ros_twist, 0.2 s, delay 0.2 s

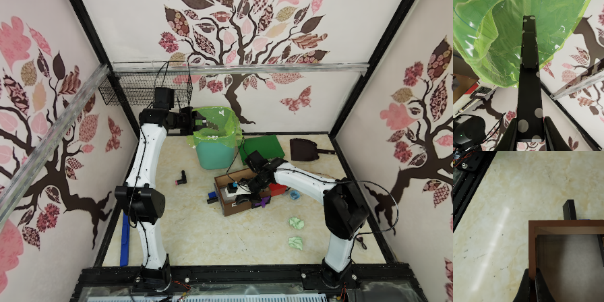R 255 18 117, -21 62 -75, 95 30 -3, 7. L 482 151 345, 49 -67 -55, 76 2 65, 28. Camera -124 62 889, 64 0 -76, -2 -100 -1

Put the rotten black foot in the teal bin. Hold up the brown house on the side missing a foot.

right_twist: {linear: {x: 0.000, y: 0.000, z: 0.000}, angular: {x: 0.00, y: 0.00, z: 0.00}}
right_gripper: {position: 0.000}
left_twist: {linear: {x: 0.001, y: 0.002, z: -0.001}, angular: {x: 0.00, y: 0.00, z: 0.00}}
left_gripper: {position: 0.000}
